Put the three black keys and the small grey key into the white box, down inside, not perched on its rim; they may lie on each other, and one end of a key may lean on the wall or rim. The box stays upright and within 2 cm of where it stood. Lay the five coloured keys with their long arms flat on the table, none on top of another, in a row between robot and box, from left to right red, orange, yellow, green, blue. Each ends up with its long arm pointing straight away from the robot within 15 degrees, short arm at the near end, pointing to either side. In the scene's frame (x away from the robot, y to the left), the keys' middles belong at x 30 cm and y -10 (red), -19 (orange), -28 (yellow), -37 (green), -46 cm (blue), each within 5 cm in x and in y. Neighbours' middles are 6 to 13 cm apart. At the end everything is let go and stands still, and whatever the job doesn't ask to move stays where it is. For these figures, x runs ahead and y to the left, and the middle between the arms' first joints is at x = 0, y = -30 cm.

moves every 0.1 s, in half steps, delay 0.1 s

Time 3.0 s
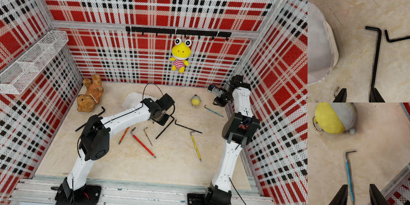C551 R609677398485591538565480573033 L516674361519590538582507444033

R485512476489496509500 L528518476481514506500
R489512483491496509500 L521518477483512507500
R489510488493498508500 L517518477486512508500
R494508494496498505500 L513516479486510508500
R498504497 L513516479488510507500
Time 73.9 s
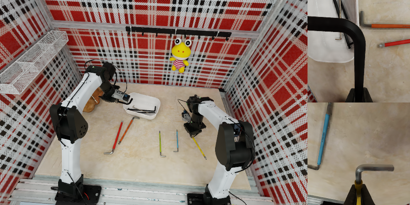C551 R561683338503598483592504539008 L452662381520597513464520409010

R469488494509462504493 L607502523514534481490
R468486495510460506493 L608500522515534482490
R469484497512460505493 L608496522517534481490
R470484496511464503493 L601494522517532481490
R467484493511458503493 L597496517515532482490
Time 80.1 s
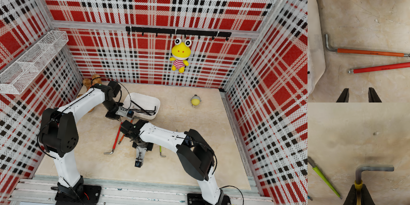C551 R495689325513598514403509521008 L456675359523597502470509405027

R504548500499494494493 L432474451500462504500
R511548496496496493493 L430476448500462504500
R515544494496498493493 L432478448499462507500
R512538493496498493493 L431478447499462507500
R512536493496500493493 L430480445499462507500
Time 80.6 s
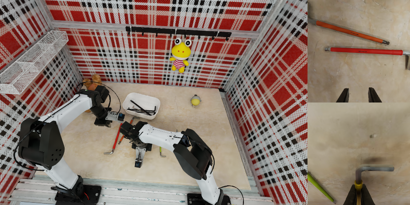C551 R493692326511598516402508518008 L443674348518598502491504400027

R514534492496500493493 L430484440498464508500
R516532491495500491493 L429484439498464508500
R516532491495500491493 L428486437498464508500
R516530491495500491493 L431486438496464509500
R516530491495500491493 L430486436496464509500
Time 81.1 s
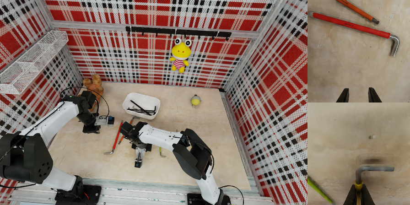C551 R493693326511598516402508518008 L429673338512599502513501401027

R514524492496500493493 L432488435496464509500
R510514497 L433490432496464509500
R504504500499500498508 L432490430497464511500
L432490430499466510500
L433492432499466510500
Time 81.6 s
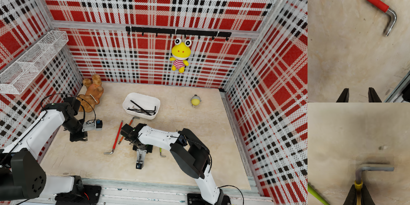C551 R495697325514598514402512518008 L415672326507600501536499407027

R501500502500500500514 L433492432497466511500
R501500502500500500508 L434494431497468511500
L437494432497470511500
R500498500500500500512 L460494449498434508500
R500496500500500500514 L483494470497400504500
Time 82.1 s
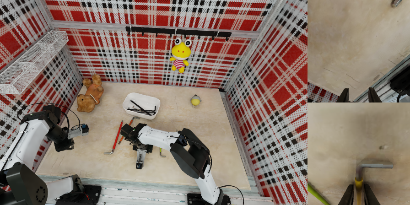C551 R495697325515598514402512518020 L402671315501600500559500419027

R497468499500500500508 L497498483500368500500
R492440498 L500498488500348500500
R477422517502504508500 L501498490500352500500
R464416534506506515500 L501498490503360501500
R462424542505510518500 L500498491503372501500
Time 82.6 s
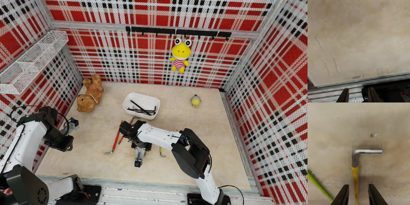C551 R492691327513598515402510518030 L400671313500600499598499480027

R459442550503512519505 L500498491503408501500
R460462559502514520505 L501496493503444501500
R457478563500514521500 L501496493503470501500
R469490540499510514500 L501496493504482503500
R464484543498510517500 L501496493504488503500
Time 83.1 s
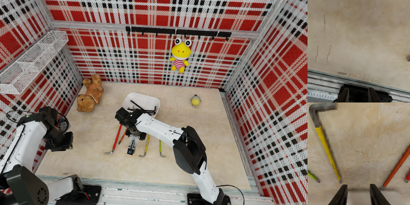C551 R483681339501598521403496523034 L400671313501600498597500524027

R456478549500512521500 L501496493504492503500
R447474561501514527500 L499498494
R462478546500512521500 L498498497
R470482537498510517500
R471484530497508515500
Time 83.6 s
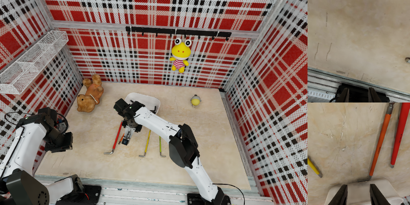C551 R475678350492597524405485528034 L401670312500600500596500528027

R470486528498508517500
R474488523497508515500
R481490520496508514500
R481488520498506513500
R484490516497506511500
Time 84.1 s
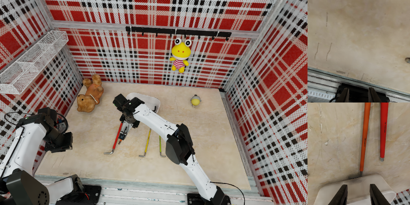C551 R471676356486596526407478530034 L401670312500600500596500528027

R484490513497506511500
R484490513497506511500
R486492512497506511500
R487492510496506509500
R491494505497504506500
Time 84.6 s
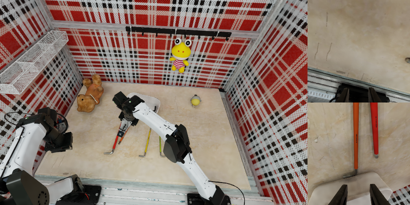C551 R469675358483595526409475532034 L401670312500600500596500528027

R494494501497504506500
R497496499496504505500
R496496500497504506500
R496494500497504506500
R496494500498502505500
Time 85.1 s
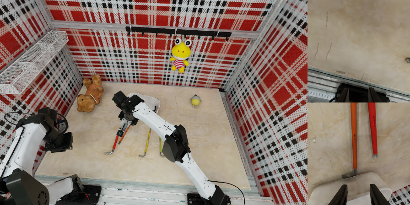C551 R468675359483595526409475533034 L401670312500600500596500528027

R497494502
R497494502
R498496501
R498496501
R498496501
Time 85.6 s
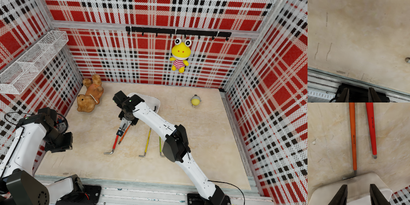C551 R468675358482595524410474534034 L401670312500600500596500528027

R498496501
R499496503
R497526506
R493556513
R491580517
R489548517
R483546523506502506500
R482564521505500504500
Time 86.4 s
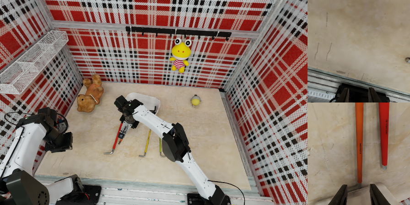C551 R468686360483596524410475535034 L401670312500600500596500528027

R486572517
R492576511
R497562506
R497546504
R497534502
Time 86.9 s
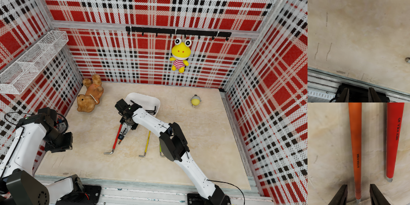C551 R466694362481595525410473535034 L401670312500600500596500528027

R498532501
R502530499
R503530496
R504528495498500497496
R503526498
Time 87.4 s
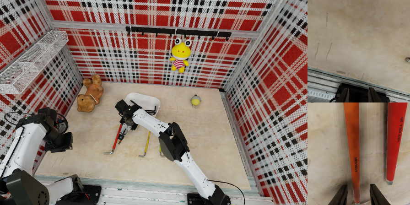C551 R465696363480594526411472534034 L401670312500600500596500528027

R504526495498500497494
R504524495
R504524495498500497495
R506522494
R508522493495500496488
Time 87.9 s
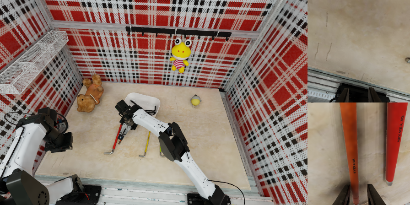C551 R465696363479594527411470534026 L401670312500600500596500528027

R507522492495500496490
R507520492495500496488
R505518493495500496492
R505516493495500496488
R504512495496500497491
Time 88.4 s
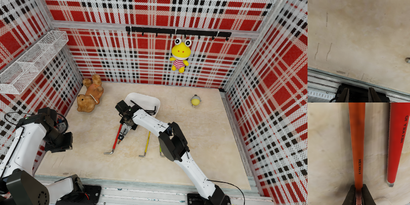C551 R465697363480594527411471534010 L401670312500600500596500528027

R501488486496500497491
R498464476496500497491
R497422470499500498491
R498380464500500500491
R493340474506498506491
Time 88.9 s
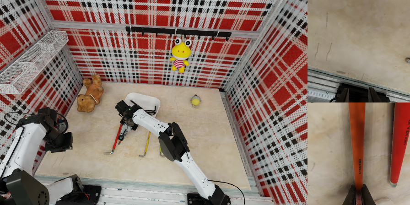C551 R467696361483596524410475536009 L401670312500600500596500528027

R485348490511498512491
R487330501516500516492
R495368498512500514491
R495386498511500512492
R496422497509500509491
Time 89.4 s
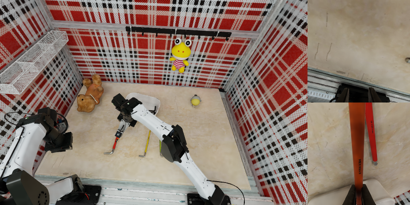C551 R466680359481595525410473535009 L401670312500600500596500528027

R496434497509500509491
R490436503510500510491
R487436505511500512492
R487436505513500511491
R489444504510500510491
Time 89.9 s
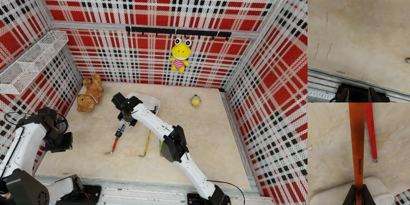C551 R466678358482595524410474536009 L401670312500600500596500528027

R492452502509500509491
R494458506508500507491
R497470506507500505491
R498488505
R501506502
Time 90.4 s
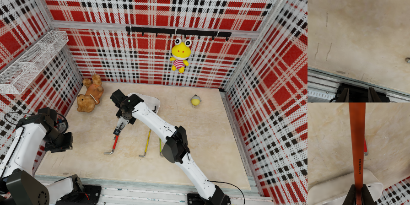C551 R465670358477593529412468534009 L401670312500600500596500528027

R503514501
R502516499
R502512499
R500504500
hold
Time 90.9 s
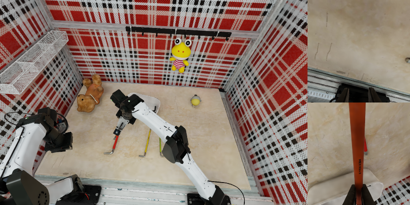C551 R465671359478593529411468534009 L401670312500600500596500528027

hold
hold
R500502500487542514491
R500502500476586527491
R500502500467622539491
R500500500462642546491
